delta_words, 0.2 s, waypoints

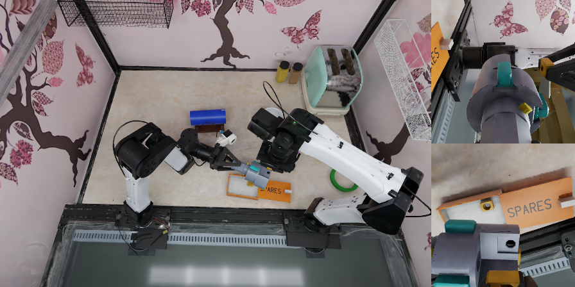R 161 672 265, -2 100 2, 91 3 -41, 23. L 58 733 293, 91 0 -41, 0 -100 0, 34. Camera 875, -2 89 46, 100 2 0

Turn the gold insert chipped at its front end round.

R right 3 up 7 near 2 tipnear 1 ccw 6 tipright 2 close 23 L tipaway 0 close 34
